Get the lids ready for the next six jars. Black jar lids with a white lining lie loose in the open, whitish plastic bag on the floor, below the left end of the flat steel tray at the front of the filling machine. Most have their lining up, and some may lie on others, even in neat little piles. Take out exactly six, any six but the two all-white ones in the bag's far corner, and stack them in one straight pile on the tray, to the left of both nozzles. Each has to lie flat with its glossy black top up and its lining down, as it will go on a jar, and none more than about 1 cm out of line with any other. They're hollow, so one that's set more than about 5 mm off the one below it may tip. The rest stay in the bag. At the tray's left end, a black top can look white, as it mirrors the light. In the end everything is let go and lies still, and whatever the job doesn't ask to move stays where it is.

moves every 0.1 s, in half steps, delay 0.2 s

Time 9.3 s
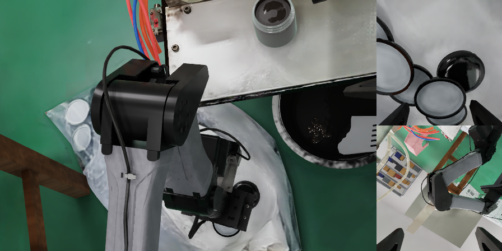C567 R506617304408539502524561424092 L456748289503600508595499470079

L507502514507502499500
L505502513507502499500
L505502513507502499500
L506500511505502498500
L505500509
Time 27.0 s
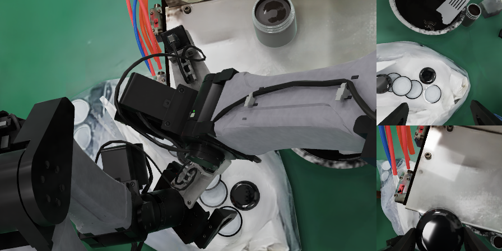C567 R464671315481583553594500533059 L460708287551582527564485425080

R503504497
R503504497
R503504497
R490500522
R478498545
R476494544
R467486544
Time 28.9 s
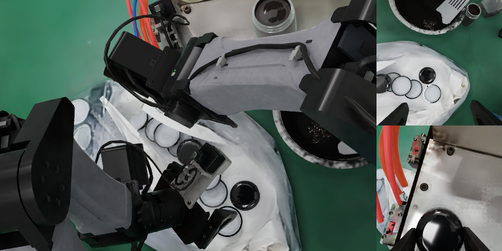C567 R459675329485582555595497532059 L460708286551582527564484425080

R485506495496496505500
R485502493496496505500
R487502494496496505500
R487502494496496505500
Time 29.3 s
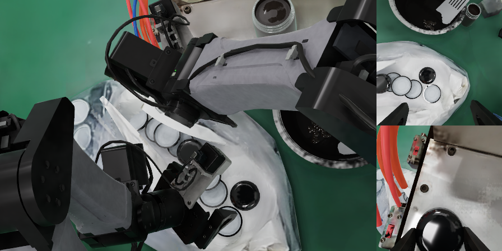C567 R459676329484582555595497532059 L460708286551582527564484425080

R487502494496496505500
R487502494496498505500
R491500496
R493498497
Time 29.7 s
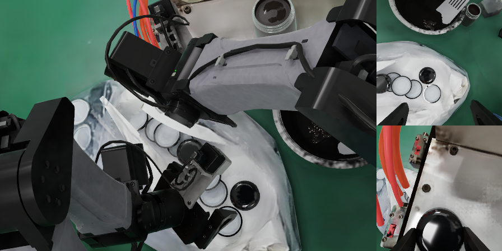C567 R459676329483583554594498533059 L460708287551582527564484425080

R495498498
R495498498
R496498500
hold
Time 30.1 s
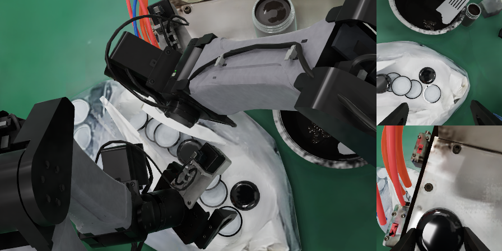C567 R458676329482583553594499533059 L460708287551582527564484425080

hold
hold
hold
hold
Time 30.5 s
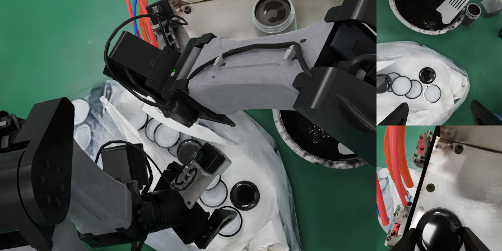C567 R457676329481583553594500534059 L460708287551582527564484425080

R502498501500500500522 L498502499503498497500
R503498499500500500522 L496504498507498494500
R503494497500500500514 L493512492512496488500
R505488494 L490522484517494481500
R507470485 L486530478528494477500
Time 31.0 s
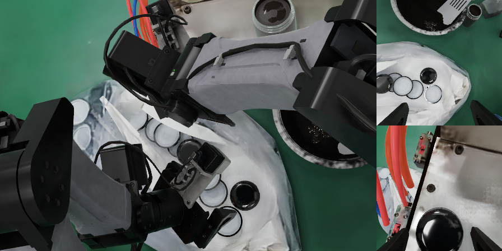C567 R457676329481583553594500534080 L459708287551581530566486426080

R511452476 L484526482540498474500
R518448451491504505500 L484512497551506484500
R519446423483506512500 L483498514559516496500
R513454431485506513500 L495486522551520503500
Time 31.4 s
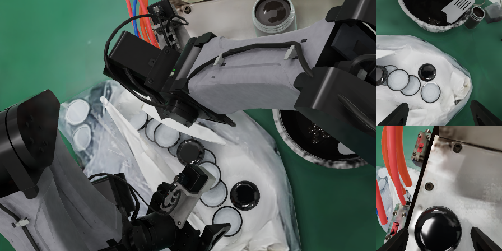C567 R459675327483584551595499532080 L455716281556573540571483431080

R529476421479508517500 L510490526534524513500
R542498416472512518500 L523500528516528523500
R544504423473512516500 L523506521508524521500
R538484425471514524500 L519520531499522530500
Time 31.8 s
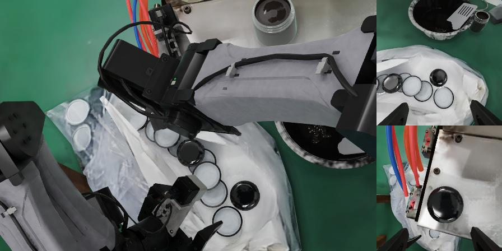C567 R461671318479587545596509528080 L454715285557568547564499423080

R540472426470516532500 L514534537492516536500
R554460428466520537500 L517550536484516541500
R555448437464520541500 L519560531477516542500
R552438453462522544500 L510568518469512543500
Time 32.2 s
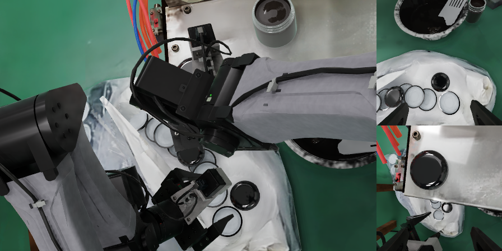C567 R468671308474590535596520519080 L459717290553574540552509415080

R558438465461522542500 L505570509467512544500
R562436469460522541506 L498560495467510540500
R564438465459520538506 L494552484466508535500
R549462465467512525500 L486540472472504527500
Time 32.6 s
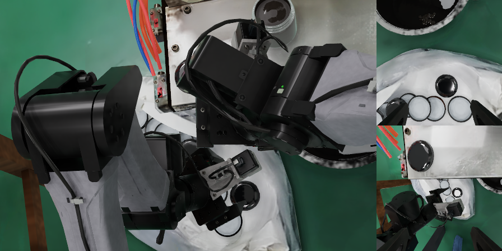C567 R476662303459588525591541503081 L464725297542586528540511409080

R549462465466510522500 L487538470474504523500
R554460467462510525500 L489538471475504522500
R549470469469506519500 L491532476481504518500
R551458470468508523500 L492536474482504516500
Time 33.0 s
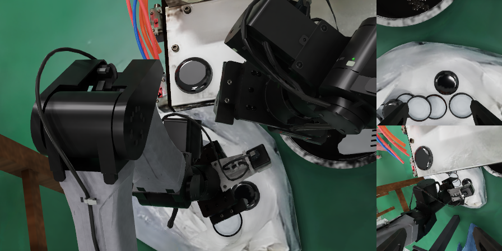C567 R483652303447583517582556485085 L464730298531593518535506407080

R548456467464508526500 L490542465480504515500
R557444471459512532505 L492544468481504513500
R557430475459514536505 L493542471483504512500
R546428470458510540500 L493540471484504510500
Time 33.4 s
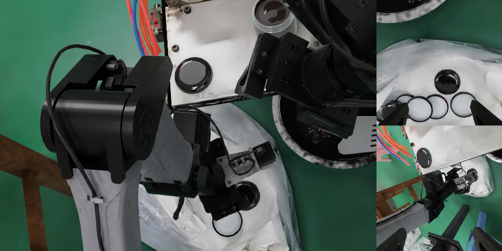C567 R491644304438578512572562469088 L464732298527595514533504406080

R538424469457508542500 L494538475488502508500
R528418471459508543500 L494534475490502507500
R524414471462508544500 L495530478490502507500
R513432466473502536500 L495526478491502505500
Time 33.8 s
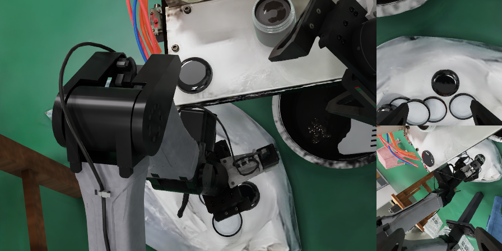C567 R500635305427568507556565449090 L464735298526596511532502405080

R510438467474502534500 L496526480493502506500
R508442468476502533500 L495524478493502506500
R511440476477506531500 L495524478493502506500
R506450476483504528500 L494524480493500506500
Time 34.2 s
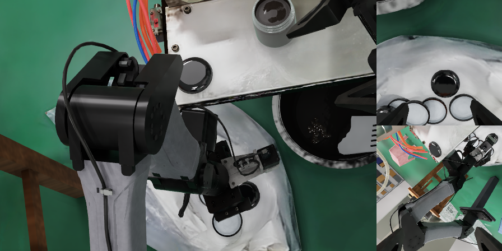C567 R502629305419559504544565438090 L464736298525596511532502405080

R503452475487502525500 L496522480493500506500
R503456475487500523500 L497518483494500504500
R504456477487502523500 L497508492
R505456480487502523500 L498504499
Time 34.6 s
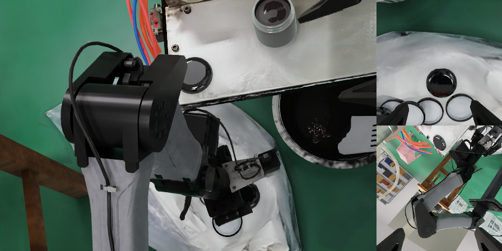C567 R504624305414551504534563430090 L464739295524597508532500405080

R503460479491500520500
R501460478491500520500
R501462478491500520500
R501466478493500516500
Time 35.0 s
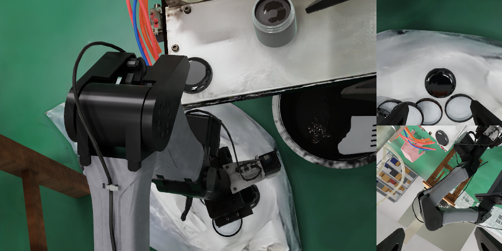C567 R505622306412547504529561426090 L464739295523597508532500405080

R501470478496498514500
R499472478499496513500
R499474478500496511500
R498474479500496511500
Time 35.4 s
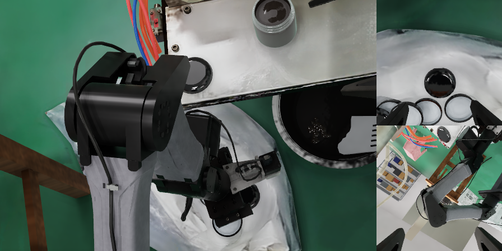C567 R505620306410544504526560424090 L464739295523597508532500405080

R498476479500496511500
R498478484500498509500
R499486488502498505500
R498494495
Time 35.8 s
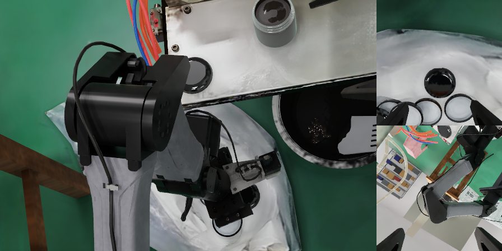C567 R505618304409541503525560424090 L464739295523597508532500405080

hold
hold
hold
L501506498
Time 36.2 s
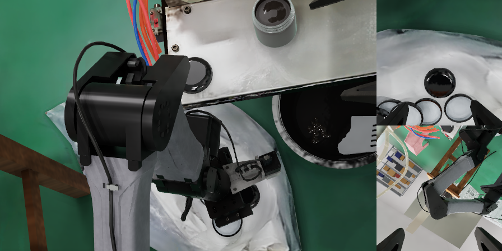C567 R505617303408539503524561425090 L464739295523597508532500405080

L501512498501500498500
L502524501502500496500
L506532507505500494500
L510534516510502493500
L512530521510502492500
L513522524512502492500
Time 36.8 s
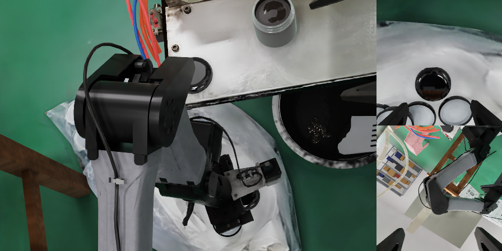C567 R505617303408539503524561425090 L463745292523597505532497405080

L514514526510502492500
L514510522510502492500
L515510520509502491500
L516512518508502493500
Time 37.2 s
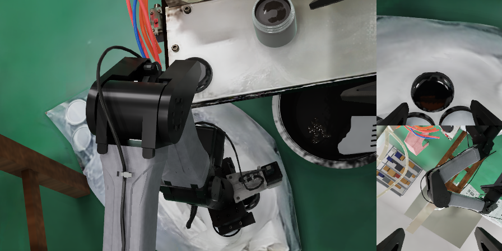C567 R505617303408539503524561425090 L463749293523597506532498405080

L515508516508502493500
L515506516508502493500
L513504515508500493500
L512502517506500492500
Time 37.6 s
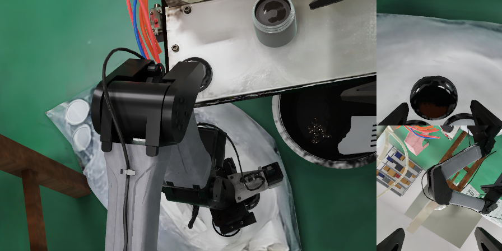C567 R505617303408539503524561425090 L464751293523597507532499405080

L512500517506500492500
L513500515505500494500
L515500516505502494500
L513500515505500494500
L511500514505500494500
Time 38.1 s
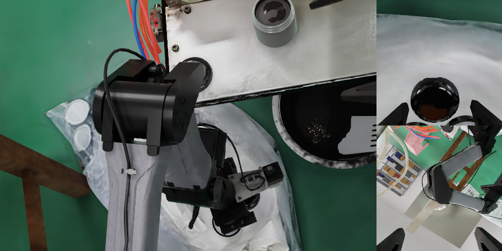C567 R505617303408539503524561425090 L464752293524597507532499405080

L509498509505500494500
L509498504
L505498502
hold
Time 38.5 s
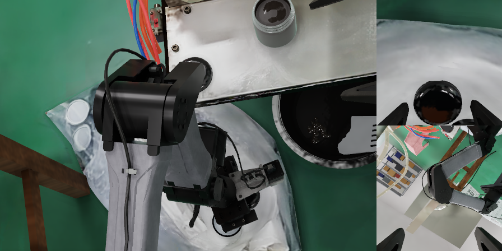C567 R505617303408539503524561425090 L465752294526596509532500405080

hold
hold
hold
L497500497
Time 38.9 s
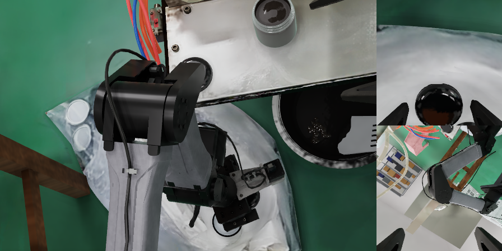C567 R505617303408539503524561425090 L465752295527596510532500405080

L497500497
L497500497
L497500497
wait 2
L496502498
L495504496
L497504497
L497504497
L497504497499502502494
L497504497499502502494
L498504495499502502488
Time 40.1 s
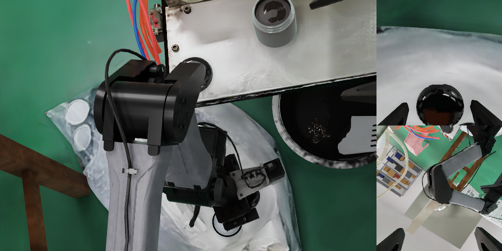C567 R505617303408540503524561424090 L466752295527596510532501405079

L496504494499502502488
L495502496499500502488
L496502500501500503488
L496502500501502503488
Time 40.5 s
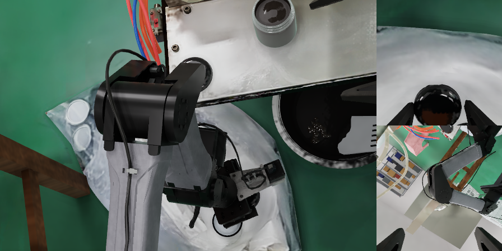C567 R505617303408540503524561424090 L466752295528596509532500405062

L497502501501502503488
L496502500501500503494
L496502498499500502494
L496494500499500502494
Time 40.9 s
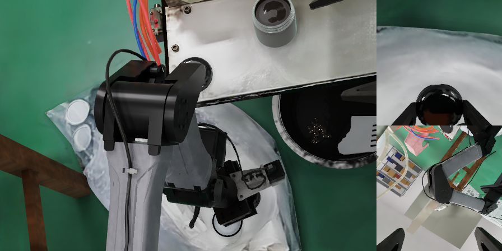C567 R505617303408540503524561424090 L466752295528596509532500405058

L496488498499500502504
L496464500
L495442502504498502500
L492404503507486503500
L494374517514474502500
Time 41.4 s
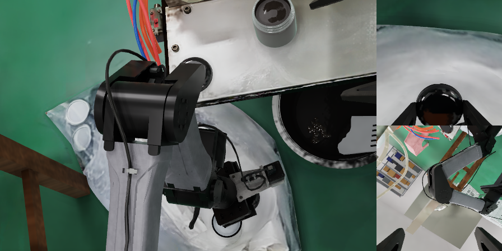C567 R505617303408540503524561424090 L465751293526596509531500405058

L494352528518462499500
L490344531521454496500
L487344529518450495500
L482346525513448495500
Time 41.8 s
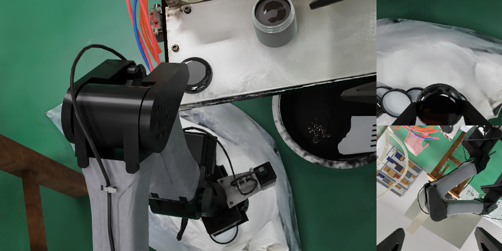C567 R505617303408540503524561424090 L461731290521597516543505410058

L479350523507446494500
L472354518501446494500
L463362514493446492500
L455370506484448493500
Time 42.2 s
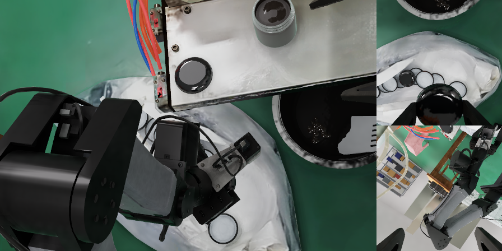C567 R505617303408540503524561424090 L459706297518593531561515422058

L458372516482452492500
L461366528482456492500
L465366534482458492500
L465368534480460491500
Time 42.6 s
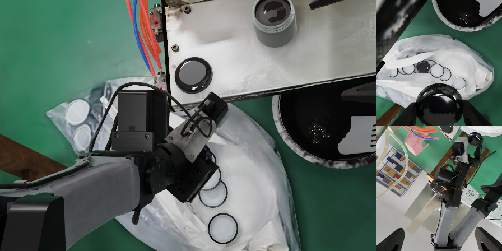C567 R505617303408540503524561424090 L453689301513594532575512435058

L477392536478462490500
L486412535478464490500
L498452519479474493500
L503482503483480494500
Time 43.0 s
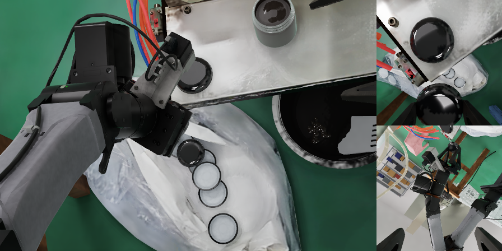C567 R505617303408540503524561424090 L449671312510595529585507447058

L505494494487486494500
L506486501495490496500
L506478511502492496500
L505472513504492495500
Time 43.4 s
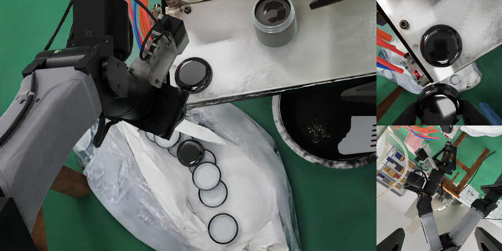C567 R505617303408540503524561424090 L448671313509597520588501453058

L505472513504494495500
L504474511504494495500
L504474511504494495500
L505478509504494495500
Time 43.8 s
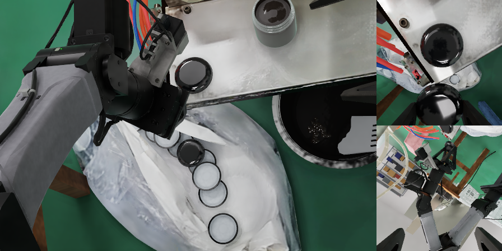C567 R505617303408540503524561424090 L448670314509597521589501454058

L504482506503496497500
L505486502
L504488502
L503490503
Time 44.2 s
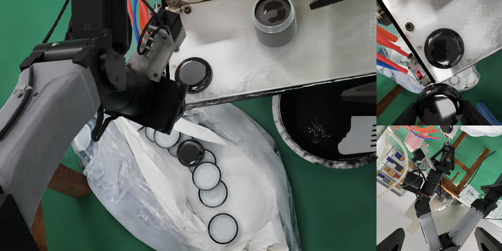C567 R505617303408540503524561424090 L448669314509597521590501457058

L503490503
L503490503
L503494503
L504498502
